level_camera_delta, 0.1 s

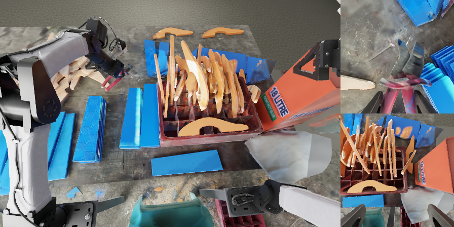R 341 245 236, -3 87 50, 100 0 6, 92. L -208 563 467, 22 93 28, 86 -5 -50, 45. Camera 688, 5 90 43, 100 -5 0

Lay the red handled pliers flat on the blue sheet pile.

R500500500 L469437466516463496455
